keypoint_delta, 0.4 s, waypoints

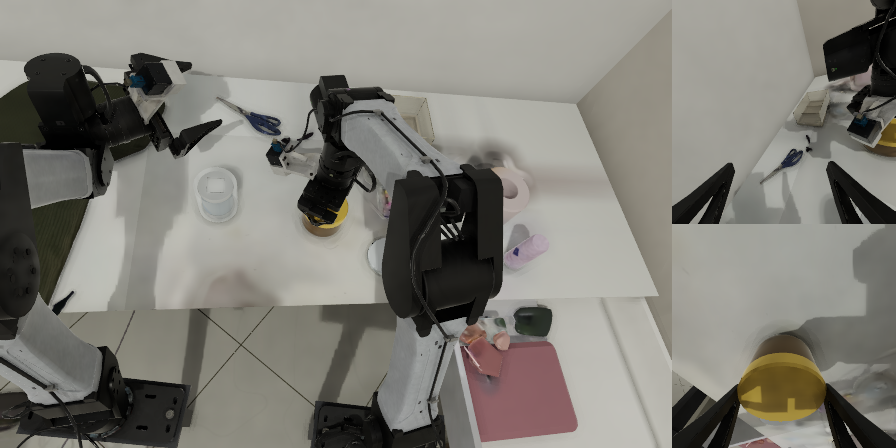R 97 636 364, 0 100 -1, 41 0 91, 81. L -121 501 455, 79 9 61, 54 38 -75, 94. Camera 699, 16 88 45, 98 -18 0

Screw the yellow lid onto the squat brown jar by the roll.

R502510497490500555515500429 L500500500502502497498498503
